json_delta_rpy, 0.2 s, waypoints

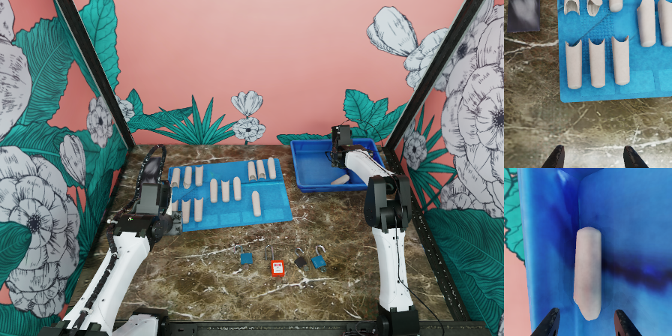R 639 -309 58, 64 -30 -71, -74 2 -68, 43. L 281 296 155, 53 3 -85, 5 -100 -1, 47. Camera -119 64 891, 64 -1 -77, -1 -100 1

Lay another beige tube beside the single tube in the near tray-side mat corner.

{"right": {"position": {"x": 4.6, "y": -1.1, "z": -2.7}, "rotation": {"roll": 0.0, "pitch": -0.3, "yaw": -0.1}, "grip": 0.46}, "left": {"position": {"x": -0.1, "y": 0.0, "z": -0.1}, "rotation": {"roll": 0.0, "pitch": 0.1, "yaw": 0.0}, "grip": 0.50}}
